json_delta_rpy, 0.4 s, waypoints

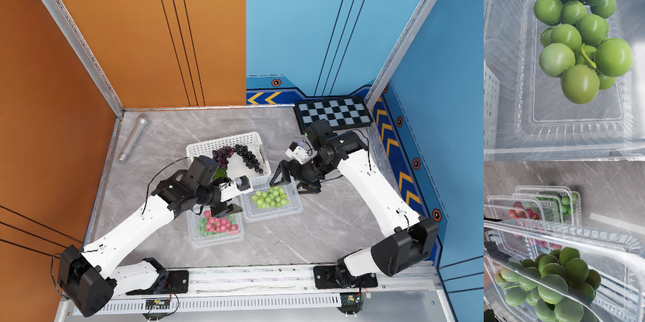R 224 -105 241, -11 63 -77, 0 -78 -63, 96. L 204 33 204, 12 -70 -70, -99 -15 -2, 60. Camera -107 22 976, 50 0 -86, -3 -100 -1

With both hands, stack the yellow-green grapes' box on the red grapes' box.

{"right": {"position": {"x": -1.1, "y": 106.8, "z": 24.9}, "rotation": {"roll": 6.7, "pitch": -7.3, "yaw": 0.7}, "grip": 0.97}, "left": {"position": {"x": -47.6, "y": 76.4, "z": 3.5}, "rotation": {"roll": -3.8, "pitch": 0.5, "yaw": -6.6}}}
